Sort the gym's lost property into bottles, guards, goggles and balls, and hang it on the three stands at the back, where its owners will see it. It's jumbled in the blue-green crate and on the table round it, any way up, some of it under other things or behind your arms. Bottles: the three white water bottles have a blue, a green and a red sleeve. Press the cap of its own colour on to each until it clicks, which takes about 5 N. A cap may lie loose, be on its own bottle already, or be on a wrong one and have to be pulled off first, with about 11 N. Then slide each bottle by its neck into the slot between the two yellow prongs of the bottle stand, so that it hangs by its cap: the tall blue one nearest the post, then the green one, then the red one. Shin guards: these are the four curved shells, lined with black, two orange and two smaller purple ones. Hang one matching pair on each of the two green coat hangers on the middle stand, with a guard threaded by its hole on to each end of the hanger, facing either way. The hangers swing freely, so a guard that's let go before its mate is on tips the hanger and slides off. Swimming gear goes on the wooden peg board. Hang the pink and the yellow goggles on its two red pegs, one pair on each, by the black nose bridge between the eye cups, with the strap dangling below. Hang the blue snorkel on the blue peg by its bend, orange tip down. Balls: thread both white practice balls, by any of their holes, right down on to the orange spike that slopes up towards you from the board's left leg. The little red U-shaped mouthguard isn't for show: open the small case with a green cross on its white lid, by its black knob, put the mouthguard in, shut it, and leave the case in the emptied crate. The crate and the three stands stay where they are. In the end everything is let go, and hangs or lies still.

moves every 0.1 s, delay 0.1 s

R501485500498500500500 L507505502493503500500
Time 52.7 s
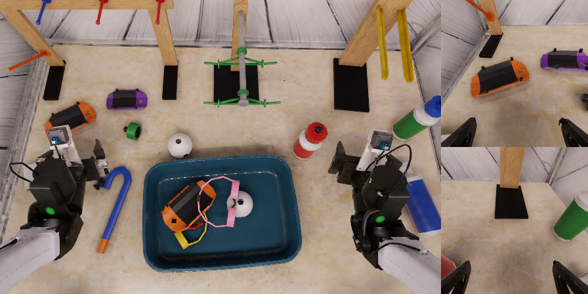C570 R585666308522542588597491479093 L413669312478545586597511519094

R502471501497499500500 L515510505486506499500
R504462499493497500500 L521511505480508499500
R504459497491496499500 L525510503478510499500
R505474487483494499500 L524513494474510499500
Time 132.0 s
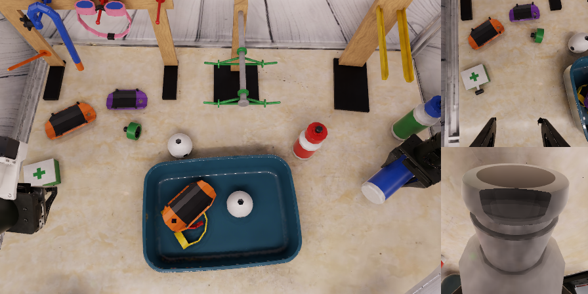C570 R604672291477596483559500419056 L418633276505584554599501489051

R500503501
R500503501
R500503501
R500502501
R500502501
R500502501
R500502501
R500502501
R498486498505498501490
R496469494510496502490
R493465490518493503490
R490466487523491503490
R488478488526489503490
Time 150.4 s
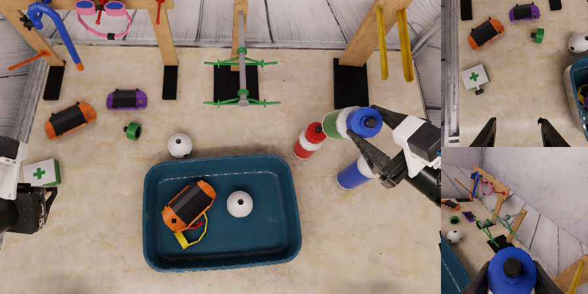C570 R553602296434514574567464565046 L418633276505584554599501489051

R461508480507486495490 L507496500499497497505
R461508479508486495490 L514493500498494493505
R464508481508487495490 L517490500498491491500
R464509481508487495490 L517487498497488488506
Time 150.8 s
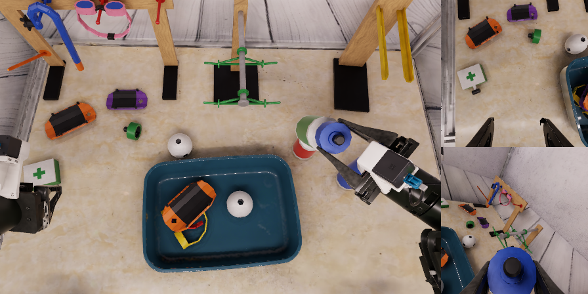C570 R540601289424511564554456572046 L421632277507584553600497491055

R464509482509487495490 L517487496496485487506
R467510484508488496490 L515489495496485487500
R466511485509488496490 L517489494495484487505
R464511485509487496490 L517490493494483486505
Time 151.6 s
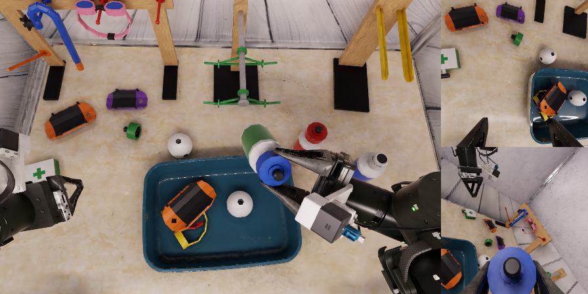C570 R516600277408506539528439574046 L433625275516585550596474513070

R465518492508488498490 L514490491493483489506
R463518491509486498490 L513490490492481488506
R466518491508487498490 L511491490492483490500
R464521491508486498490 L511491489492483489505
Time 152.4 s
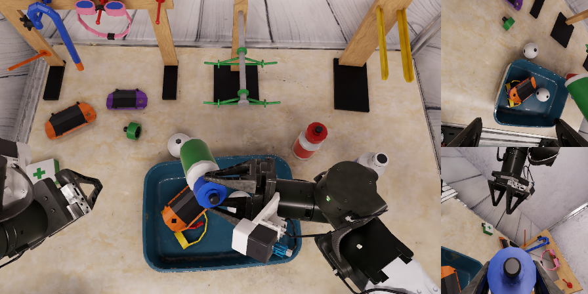C570 R493609270401505510504429570046 L445617270524586545581457540081

R465516490511486502490 L510492488491483492500
R466522488510485502490 L509493487491482492500
R467525488510485502490 L508494486491482492500
R467525488510485503490 L507495486491482492500
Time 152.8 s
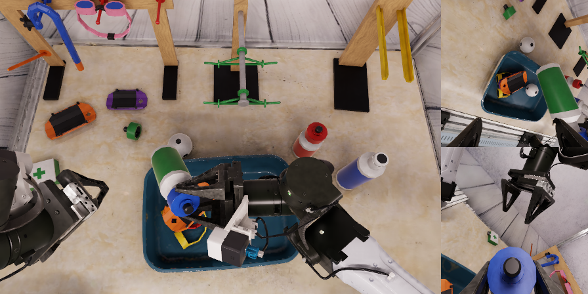C570 R483615267400504496494424564046 L450614266526587542570453553081

R468530487510485503490 L507496487491482492500
R471532486510485503490 L507499488491482493500
R475532487509486503490 L507500489491484494500
R480526489507489502490 L504501492492486496500
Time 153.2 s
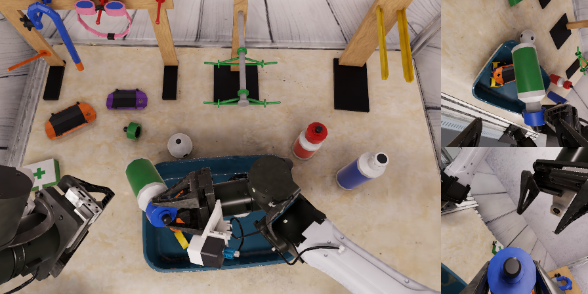C570 R473624264402503480486419557046 L454612263529587540558451565081

R488517493505493502490 L503507497494488497500
R494509496504496501490 L502513501495491499500
R496507498503498501490 L502517503496493500500
R497509499 L503517504498494500500
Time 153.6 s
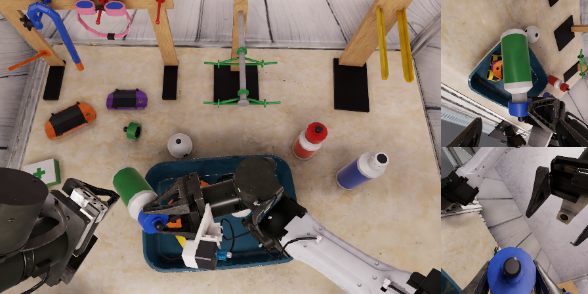C570 R470627262404502473484416552046 L456614261529588537550453573081

R497511499 L503514504499495500500
R497512500 L503511504500496500500
R497512500 L501508504501496500500
R498510500 L501508504501497500500
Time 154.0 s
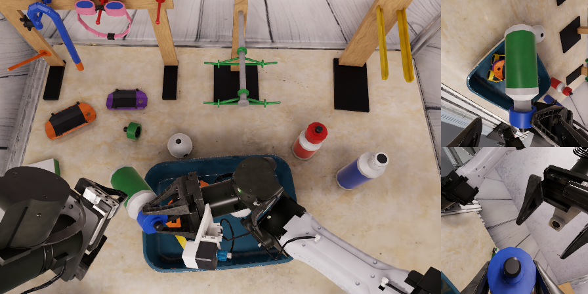C570 R469627262404501473485415550046 L458618262528589535548455575081

R499506499 L501509503501497500500
R500503500 L500507503501497500500
L499504501
L497501501
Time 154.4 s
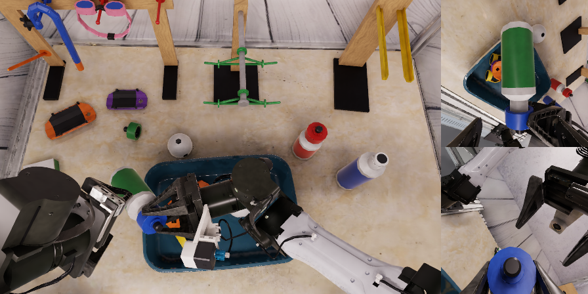C570 R469628261404502473484415550046 L459620263529589536546455576081

L496501500
L496502500
L496502500
L496502499
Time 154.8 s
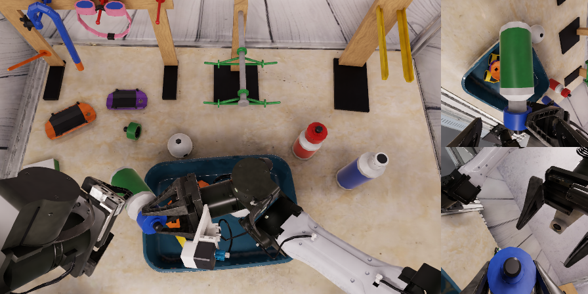C570 R469628261404502472484415550046 L459620263529589536546454576081

L498501500
L499501500
hold
hold
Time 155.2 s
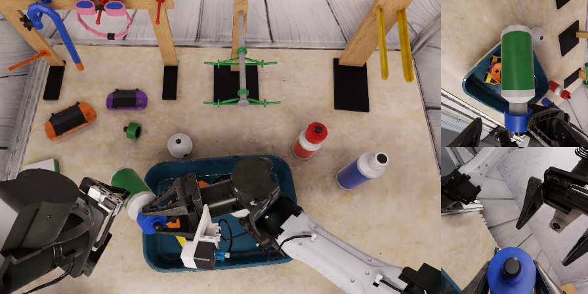C570 R469628261404502472484415550046 L459620263528588537545454576081

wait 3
L502511505498501499500
L505521511496501498500
L506519511497502498500
L509517513498503497500
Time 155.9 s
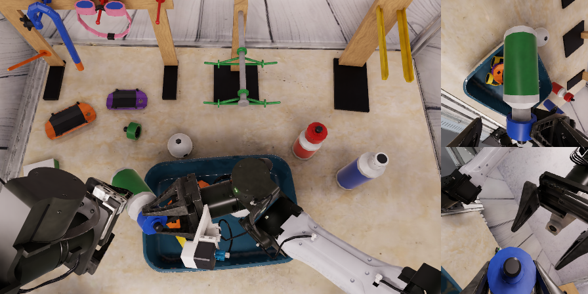C570 R469629261404502472484415551046 L459625264527590535545456578081

L512515513499504496500
L511517513499504496500
L509512510499503497500
L509509509500503497500
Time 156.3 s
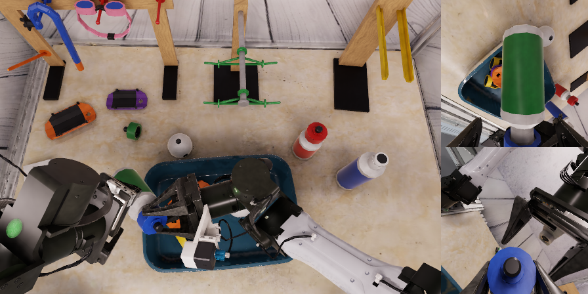C570 R469629261404502472483415551046 L460630267529590532545458579081

L509507507501503497500
L508509506500503498500
L507509506500503498500
L508507506500503498500
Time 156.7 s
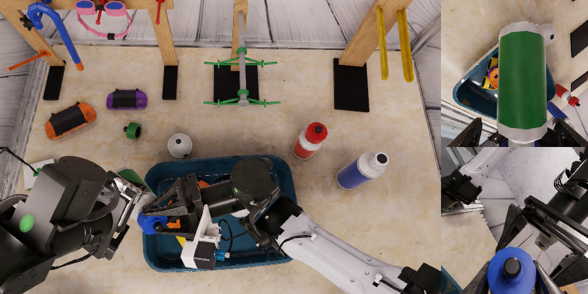C570 R469629261404502472483415551046 L462633268530590532545457578081

L508508506
L508508505
L507507504
L505504503
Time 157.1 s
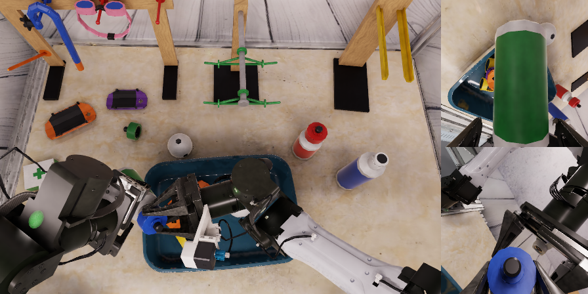C570 R469629261404502472483415551046 L463635269531590532545457578081

L504502503
L503501502
L503502501
L503502501
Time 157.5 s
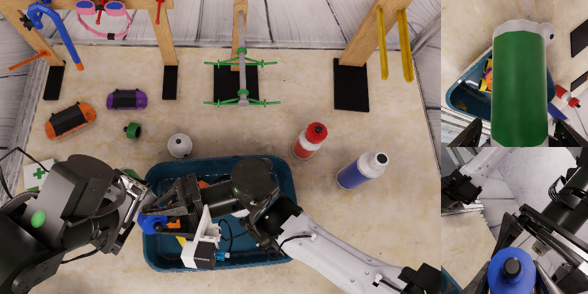C570 R469629261404502472483415551046 L463636270531589533544456578081

L503502501
L502501500
hold
hold
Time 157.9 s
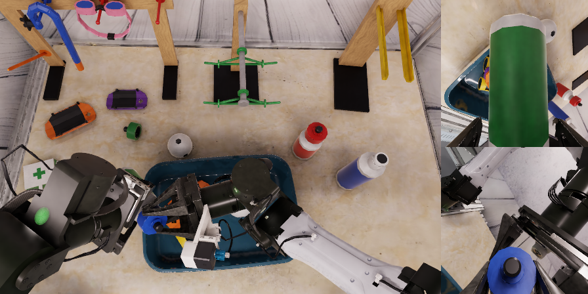C570 R469629261404502472483415551046 L464636270532589531546456577081

hold
hold
L500500500500500501460
L500500500500500500460
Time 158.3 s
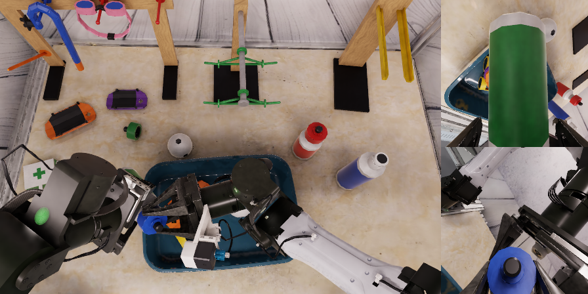C570 R469629261404502472483415551046 L465636270532589531546456577072

L499500500500500500478
L499500501500499500485
L500500500500500500485
L500500500500500500485
L499499500502498503490
L498498501503497505490
L497498501503497505490
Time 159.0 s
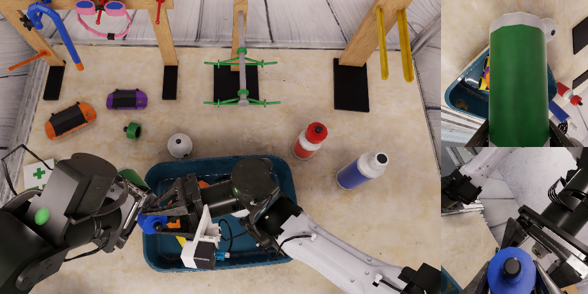C570 R469629261404502473483416551046 L464636270532589531546456577058

L496498502503497504490
L496497502502497502490
L497497501501497502490
R500496498 L495499502501496502490
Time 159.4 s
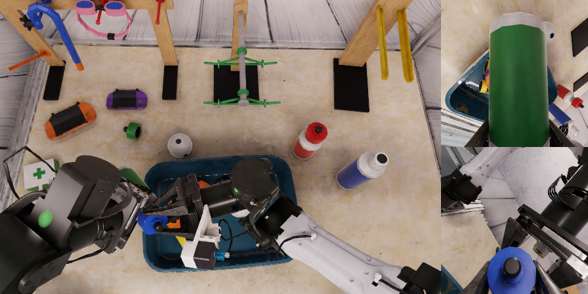C570 R469629261404502473483416551046 L464636270529590533547456577058

R500494496501499501490 L492500504501495503490
R501492494501498502490 L491501504501496503490
R502490492502497502490 L491502505501496504490
R503488490502497502490 L490502505501496504490
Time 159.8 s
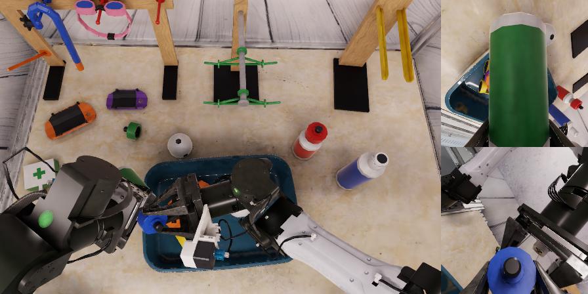C570 R469629262404503473484416551046 L464637270529590533546456577058

R504486488503496503490 L489504506501496505490
R505484486503496503490 L488504506501496505490
R507482484503495503490 L486505507501495505490
R508481483503495503490 L486505507501495506490
R509480482503495503490 L485506508501495506490
R511478480503495504490 L483507509501495506490
R511478480504494504490 L482507509501495506490
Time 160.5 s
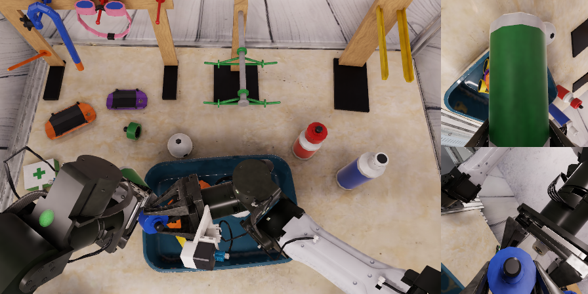C570 R470629262403503475484416552046 L465637270530590533546456577058

R510479480504493504490 L481507509502495507490
R508479481504492504490 L480507509502494509490
R508480480504491504490 L479508509502494509490
R508479480504491505490 L479507509502494509490
